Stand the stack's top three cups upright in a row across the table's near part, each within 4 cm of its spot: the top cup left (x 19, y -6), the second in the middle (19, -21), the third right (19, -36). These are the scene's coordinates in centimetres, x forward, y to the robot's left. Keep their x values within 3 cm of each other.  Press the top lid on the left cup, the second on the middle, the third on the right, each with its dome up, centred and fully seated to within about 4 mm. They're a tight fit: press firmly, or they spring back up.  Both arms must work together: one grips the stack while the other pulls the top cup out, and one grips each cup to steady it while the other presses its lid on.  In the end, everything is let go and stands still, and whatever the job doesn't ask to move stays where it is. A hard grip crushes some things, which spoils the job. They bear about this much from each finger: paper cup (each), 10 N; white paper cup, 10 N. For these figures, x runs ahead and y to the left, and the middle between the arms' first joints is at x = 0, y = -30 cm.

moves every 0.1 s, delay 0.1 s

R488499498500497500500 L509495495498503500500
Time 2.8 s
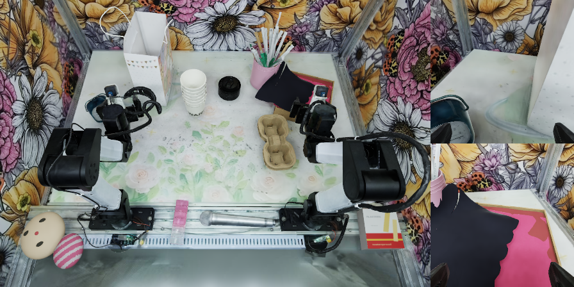C562 R588694396518528594598497482094 L418695396477523595597499523095

R476498496500495500500 L517491491495506499500
R453495493500490500500 L533481483491512499500
R439491490501487501500 L547475479488516498500
R433489488501486501500 L558476479482520498500
R433490487501487501500 L562480482478522499500
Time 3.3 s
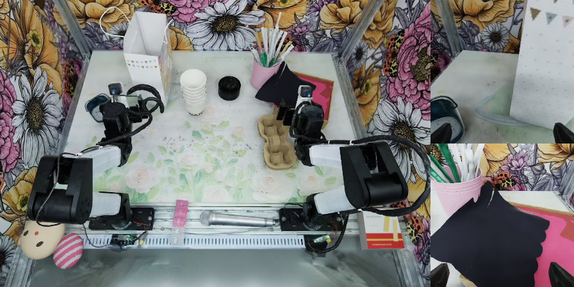C562 R571692395503528596600497498094 L428686391488527595599500512095

R434492488500488501500 L563486486474523501500
R434489490501489502500 L563492487472523503500
R434484494502489502500 L563492491472523505500
R433484495502489502500 L563490495473523506500
R433487494501488502500 L560490499475523507500
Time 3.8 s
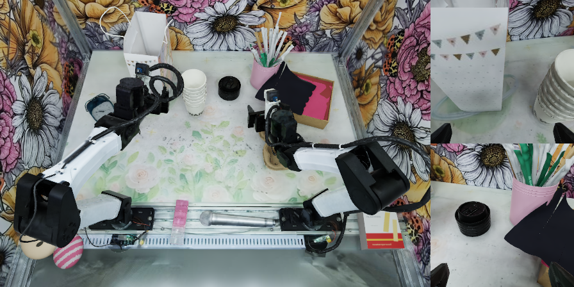C562 R540690389480528594598497522094 L454673390516549586598500482095

R432489493500488502500 L557489501477522508500
R431490494500488502500 L545492499481519507500
R430491494501487502500 L534495497485515507500
R438503498501487502500 L517500492490510505500
R445514500500488501500 L508501492494506503500
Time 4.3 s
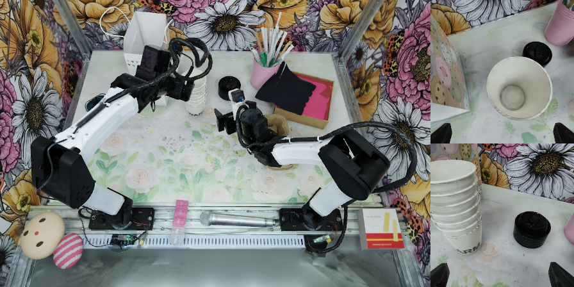C562 R511688385460528587591498542094 L474668394530568567591500459095

R458524505501489502500 L503500493496504502500
R465524507502489504500 L503496497
R474520508504490506500 L504494499
R478516510505491506500 L504493501
R481509510507492507500 L504494501
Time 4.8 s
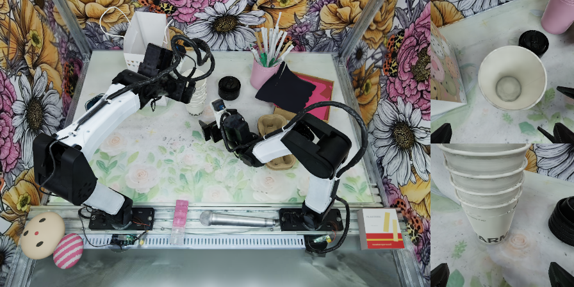C562 R497707385449535579584499555094 L474669392530572563590500456095

R484506512507494507500 L503496501
R489497511507496506500 L502498500
R491489509506497506500
R493483508506498505500
R494484507505499505500
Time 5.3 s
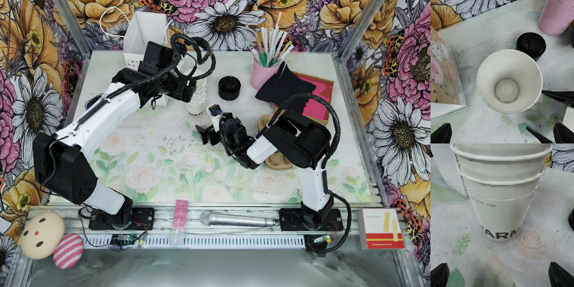C562 R495712387444533576581500559094 L475668392531572562589500455095

R496487507504500504500
R497489506504500503500
R498491505503500502500
R499495503
hold
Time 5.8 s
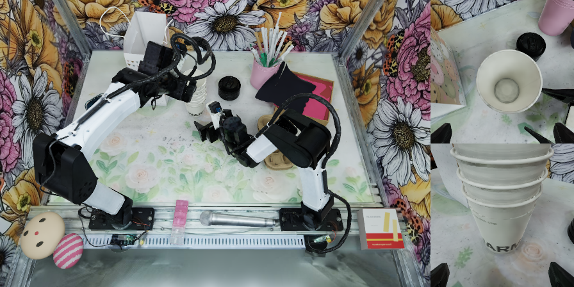C562 R494708388443528577581500559094 L475668392531572562589500455095

hold
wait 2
R494503508504500503500 L505506507
R488505515508500506500 L511511514499500500500
R481507524512500509500 L517516521499501501500
R479505527515500511500 L519516526499501500500
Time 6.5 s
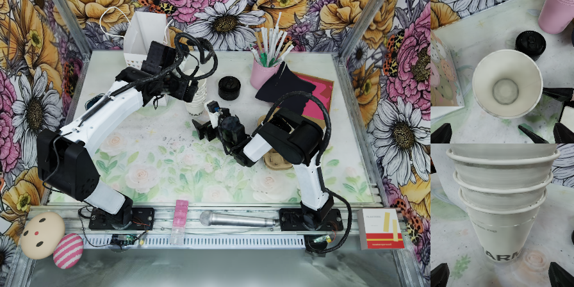C562 R491710391442523578581500559094 L477671394531573561589500454095

R479495527515500512500 L516511526
R481489524513499510500 L514506525
R485486519509499508500 L512502521503500499500
R487488516506499505500 L511500519503500498500
R492496509503500502500 L507499514503499499500
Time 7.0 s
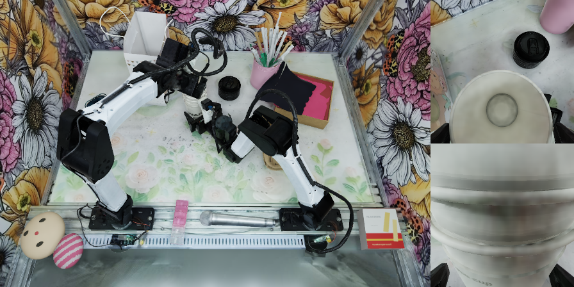C562 R483712402441505580580500559094 L483677402530576558588500453095

R497502503 L503498509
R500506499 L501497505
R501506498 L501496504
R501506498 L501497504
R500506498 L501496504
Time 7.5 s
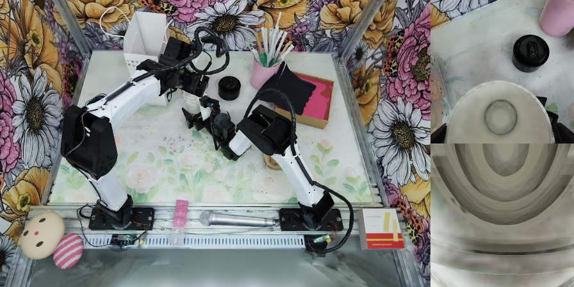C562 R481710404440502580580500560094 L484678404531575558588500453095

R501506498 L500497504
R500505498 L500498503
R500503499 L499499502
R500502499
R500502499
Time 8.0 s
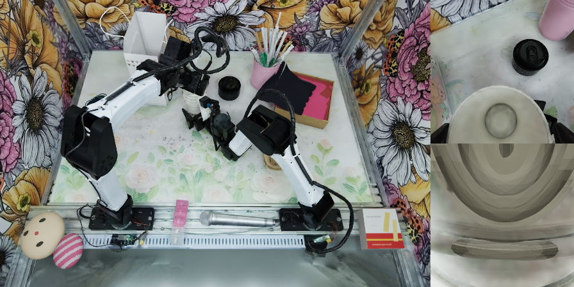C562 R481711404440503580580500560094 L485677405531574560588501453095

R500502499
R500502499
R500502499
R500502499
R501502499
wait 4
R500500500500500501495 L499501500499500500495
R500500500500500501495 L499501500499500500495
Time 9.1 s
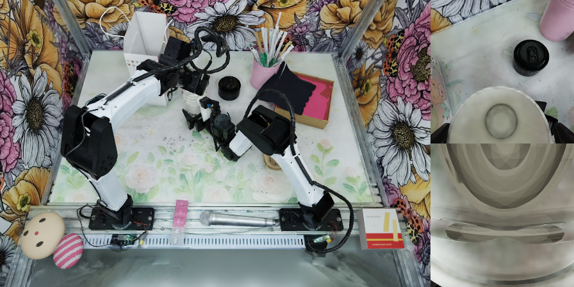C562 R482711404440503580580500560093 L484677405531574560589501453094

R500500500500500500495 L500501500500500500495
R500499500500500501495 L501501499499501500495
R500498500500500501495 L500501499499501500495
R500498500500500501495
R500499500500500500495
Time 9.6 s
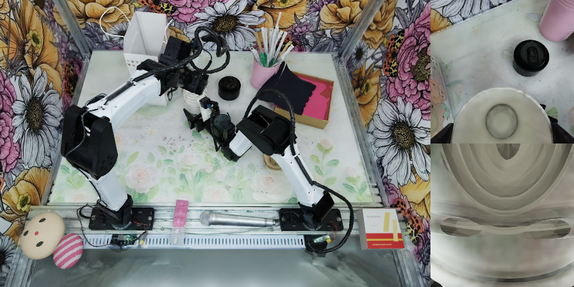C562 R482712404440503580580500560084 L485677405531574560589501453087

R500499500500500500495
R500499500500500500495
R500499500500500500495
R499499500500500500495
R499499500500499500495
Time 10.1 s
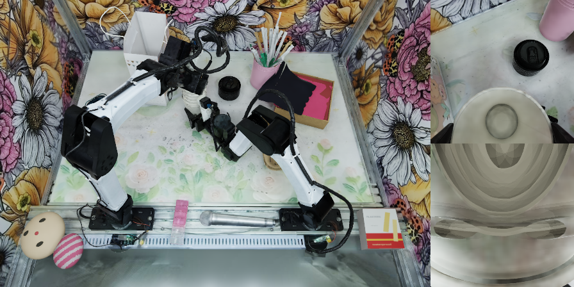C562 R482712404441503581581500559075 L484677405531574560589501453087

R499499500500499500495
hold
hold
hold
R499499500500499500508
hold
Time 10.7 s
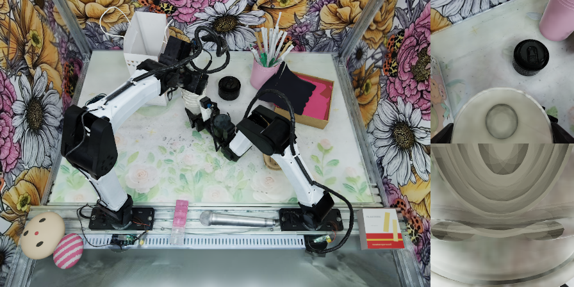C562 R482712404441503581581500559073 L484677405531574560588501453087

hold
hold
hold
hold
hold
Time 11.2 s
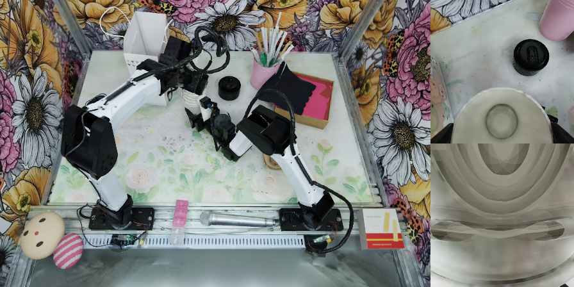C562 R482712404441503580580500559073 L484677405531574560588501453087

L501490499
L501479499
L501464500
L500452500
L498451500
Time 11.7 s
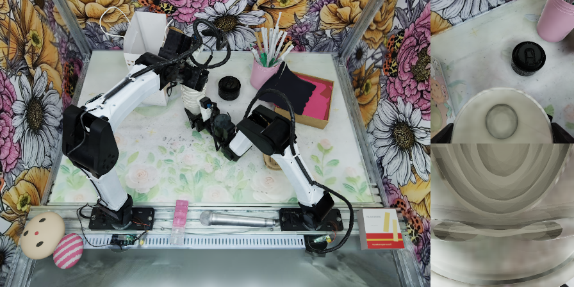C562 R482711404440503580580500560073 L485668405532574559588500452087

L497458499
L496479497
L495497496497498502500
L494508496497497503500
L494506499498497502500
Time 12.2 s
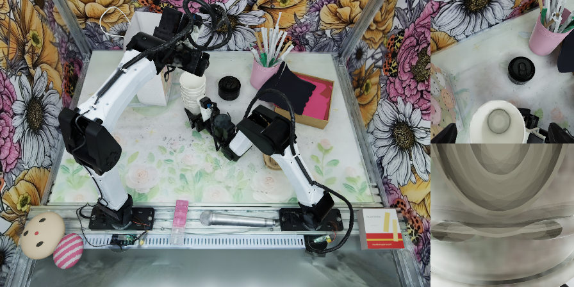C562 R481712404440503580580500560073 L486656405534573560587499451085

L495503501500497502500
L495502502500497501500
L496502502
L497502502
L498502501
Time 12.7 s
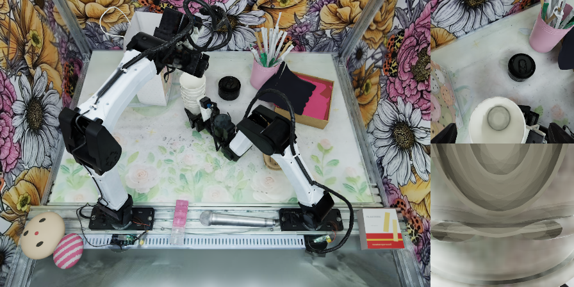C562 R481712404440503580580500560073 L486657404533574559588499452085

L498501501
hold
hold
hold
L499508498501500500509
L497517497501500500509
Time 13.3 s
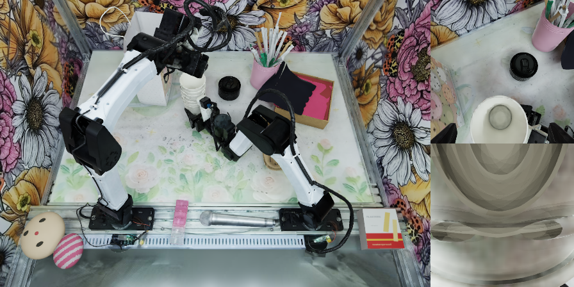C562 R481712404440503580580500560073 L485658405532574559588500453087

L495525495501500500506
L495518495504500498500
L496508498508500496500
L497503502509499496500
L500498508509499496500
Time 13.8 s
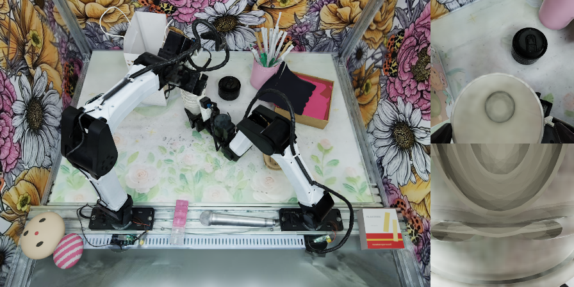C562 R481712404440503580580500560073 L483675401529579555588500453094

L502501509506500497500
L503505508503500497500
L503508506
L502508503
L502508501
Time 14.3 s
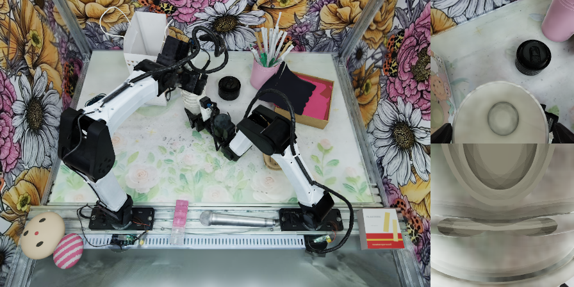C562 R481711404440503580580500560073 L483675404530573561589502455094

L502506501
L502501502
L502500501
L501500502
hold
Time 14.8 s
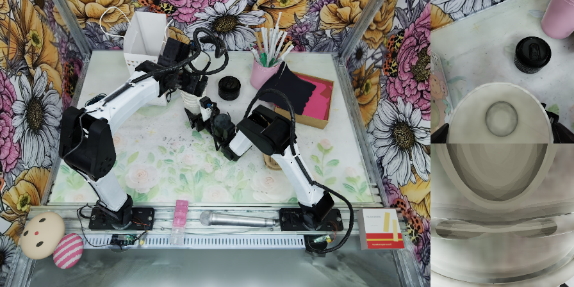C562 R481711404440503580580500560073 L483677404530574560589501454094

hold
hold
hold
hold
L500499500501500501495
L500499500501500501495
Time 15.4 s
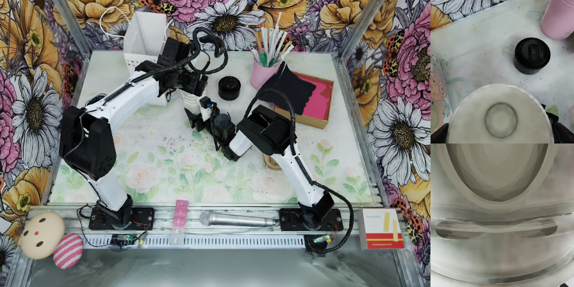C562 R481711404440503580580500560073 L483677404531574560589500454093

L500499500501500501495
L500500499500500501495
L500500499500500500495
hold
L500500499500500500508
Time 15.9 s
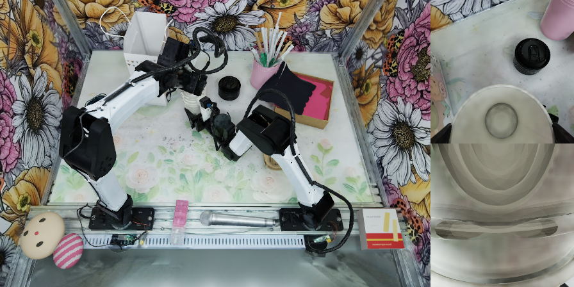C562 R481711404440503580580500560073 L483677404531574560589500454088

hold
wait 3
L500489499
L500478499
L500463499
L500448500
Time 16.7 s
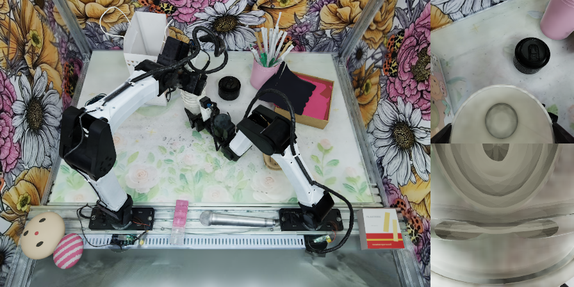C562 R481712404440503580580500560073 L483675404531574560589500454088

L500448500
L498458497
L497481495496500503500
L497497495495500503500
L498505495495500503500
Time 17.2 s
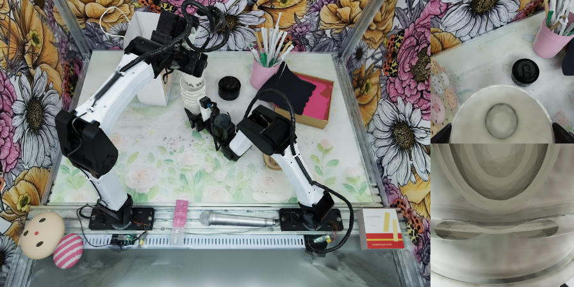C562 R481712404440504580580500560073 L484657405532571563589500454088

L498504497496500502500
hold
L499495500
L500494501
L501497501
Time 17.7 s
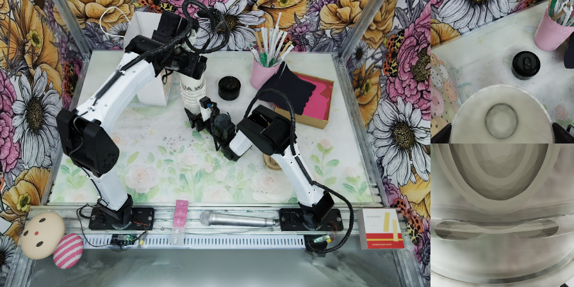C562 R481712404440504580580500560073 L483658404531574560589500454088

hold
L500502500
hold
hold
hold
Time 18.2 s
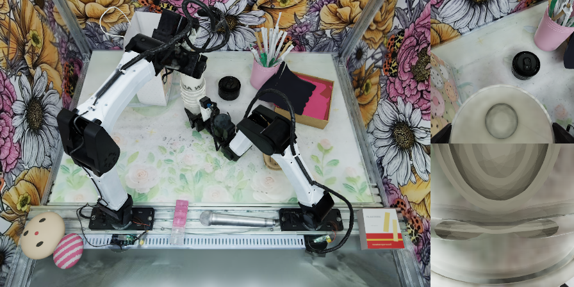C562 R481712404440504580580500560073 L483658404531574559589500454088

hold
L500489500
L500480500
L497470498
L492469494
L478483484498498501500
L465497477497496502500
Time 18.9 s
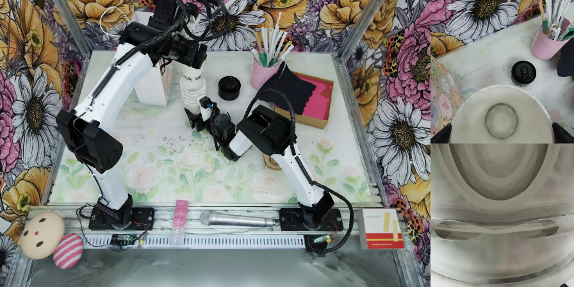C562 R481712404440504580580500560073 L483647405532571562589500454088

L455506470496495502500
L453499467498495501500
L455492467501496500500
L457493468502497499500
L458498468501497500500
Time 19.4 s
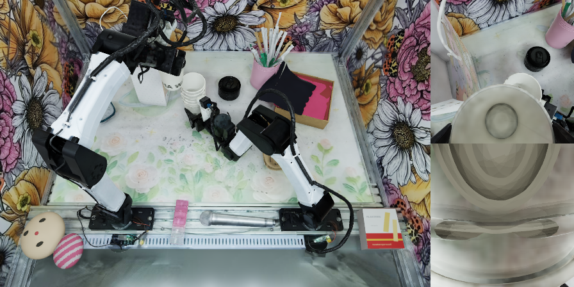C562 R481712404440504580580500560073 L466647396525574562592501462088

L459501469500497500500
L460501470500497500500
L460502469499498500500
L461503467499498500500
L462505465499498500500
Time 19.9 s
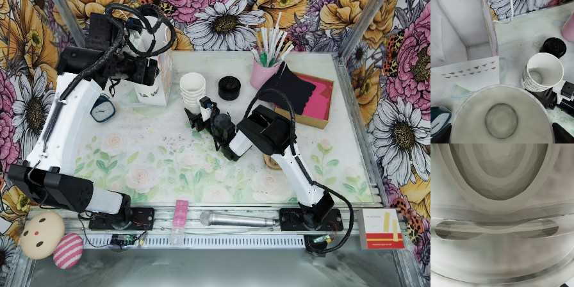C562 R481712404440504580580500560073 L448645385520573565595501470088

L466516461499498499500
L470525457499497499500
L484542456499497499500
L497550459501497500500
L507557464502497500500
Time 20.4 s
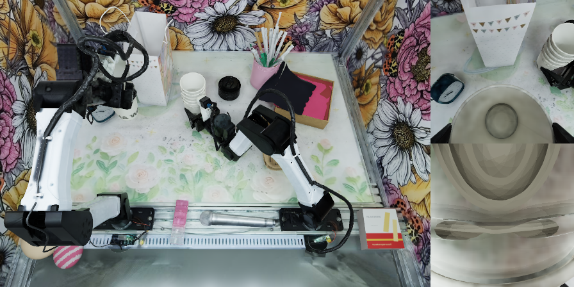C562 R481712404440504580580500560073 L434655369515575564598500478088

L510557470504494500500
L511557475505492499500
L510557476505490499500
L504553485506490499500
L500549493506490499500
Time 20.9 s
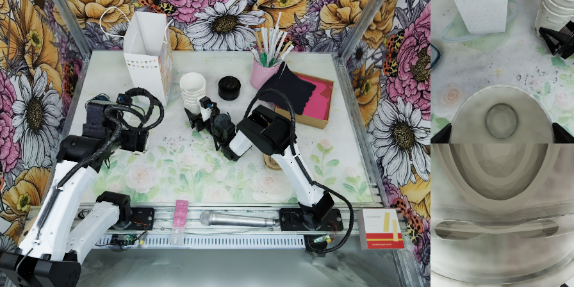C562 R481712404440504580580500560073 L440681352514576563598500479088

L496539503505491499500
L496530507506493499500
L499516509507495498500
L500511508507497498500
L500504507506498499500
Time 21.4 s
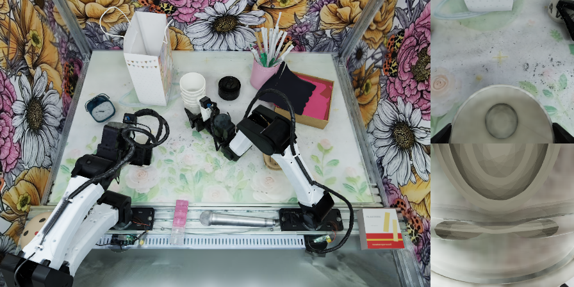C562 R481712404440504580580500560073 L440697351509575565599501486088

L500502505504499499500
L500500504504499499500
L500501503503499499500
L499502502
L499502501
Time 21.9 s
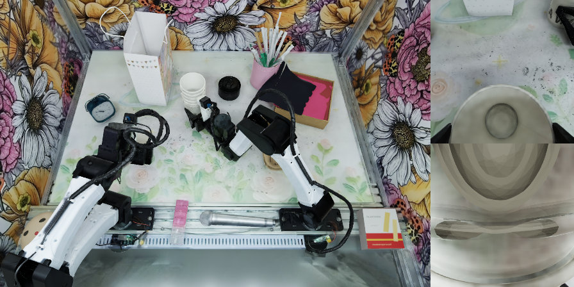C562 R481712404440504580580500560073 L440697352509574567599500486088

L499502501
hold
hold
hold
hold
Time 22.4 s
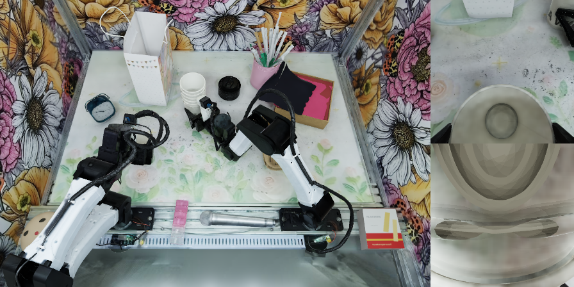C562 R481712404440504580580500560073 L440697352510573568599500486088

hold
hold
L500501499500500501514
L500501499500500501507
L500501500500500500505
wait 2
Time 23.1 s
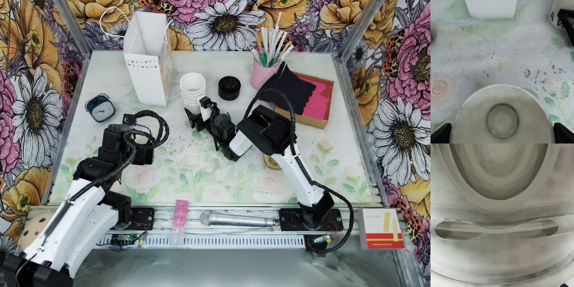C562 R481712404440504580580500560073 L439697352508572569599501487094

hold
L501490499
L501479499
L501467499
L501458500
L513461512497504500500
L526467523495507501500
L540474537494512501500
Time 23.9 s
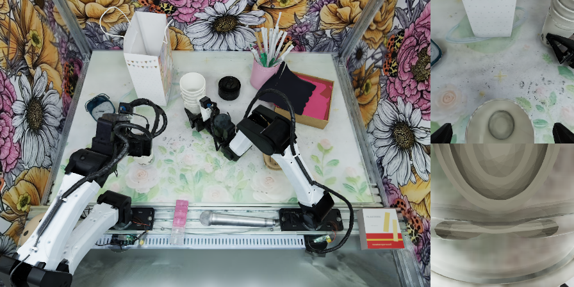C562 R481712404440504580580500560073 L443683356511572569599500484094

L546476546496513501500
L549474553500513500500
L554471556503515499500
L555472556504516498500
L555473556504517498500
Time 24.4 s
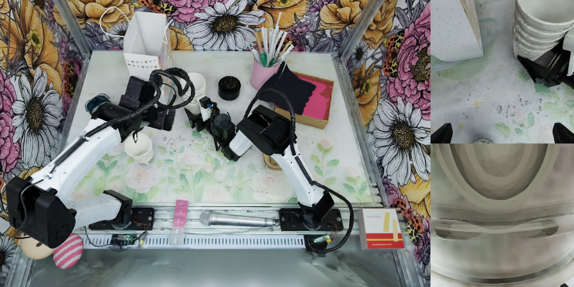C562 R481712404440504580580500560073 L460679374518578560595501470094

L545479546503515498500
L537484535502513499500
L522488518501509499500
L514490508501506499500
L507493501501505500500
